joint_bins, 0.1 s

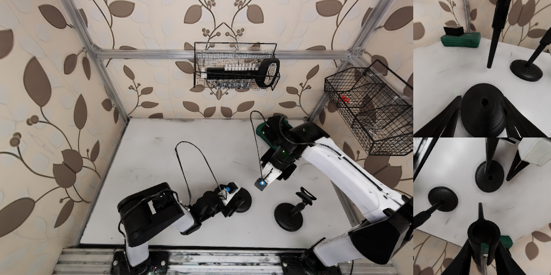R joints 28 91 91 -84 1 -108, 263 -167 208, 10 4 -99, 69 72 10, 33. L joints -58 107 28 61 -1 0, 234 -57 70, 51 -80 -32, -84 -54 1, 66. Camera -55 62 802, 63 1 -77, 1 -100 0

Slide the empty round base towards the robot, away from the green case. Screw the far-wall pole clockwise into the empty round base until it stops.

128 128 128 128 128 128 0 127 137 128 137 128 128 186
